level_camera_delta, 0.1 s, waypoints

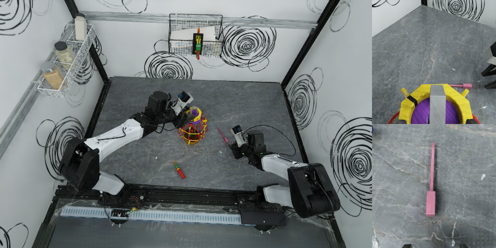R 250 882 460, -32 71 63, 89 0 45, 39. L 26 689 512, 79 41 45, 50 -2 -86, 50. Camera 930, 1 84 55, 100 -1 0

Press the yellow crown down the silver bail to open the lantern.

R500500501502500500501 L504493502503501498501
